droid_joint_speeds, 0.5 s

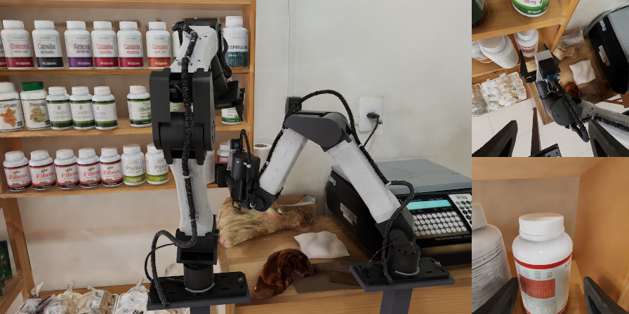R joints 56 129 63 72 54 -4, 401 117 251, 100 3 6, 3 -100 -2, 68. L joints -11 70 95 -82 13 1, 243 146 435, 48 -31 -82, -31 -93 17, 75. Camera -610 228 604, 95 -12 -30, -12 -99 0

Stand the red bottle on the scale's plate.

[-0.03, 0.02, 0.04, -0.03, -0.04, 0.00, 0.20, 0.00, 0.00, 0.00, 0.00, 0.00, 0.00, 0.21]
